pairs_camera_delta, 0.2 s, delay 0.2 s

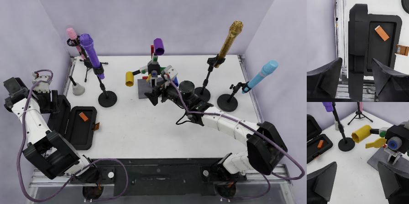R -2 -62 838, -77 -47 43, 64 -60 48, 80. L -468 30 860, -5 -5 100, 100 -3 5, 60. Camera 948, -1 -51 -86

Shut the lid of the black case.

R: grip=-1 | L: position x=-10 y=-2 z=+4 rotation rx=+1.2 ry=+2.7 rz=+0.8 grip=-1
